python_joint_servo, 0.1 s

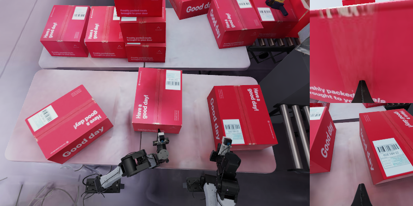R joints -11 29 55 -60 0 0, 182 -345 287, 82 -16 -55, -20 -98 -1, 0. L joints -67 137 60 76 -75 2, 324 -37 89, 99 13 0, 13 -99 -5, 0. Camera -17 0 1248, 42 -1 -91, -1 -100 1
right.servo_j([-0.197, 0.503, 0.955, -1.040, 0.002, 0.006])
right.gripper.move(0.000)
left.servo_j([-1.172, 2.383, 1.044, 1.331, -1.306, 0.034])
left.gripper.move(0.000)

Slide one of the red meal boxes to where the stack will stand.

left.servo_j([-1.089, 2.379, 1.098, 1.347, -1.255, 0.049])
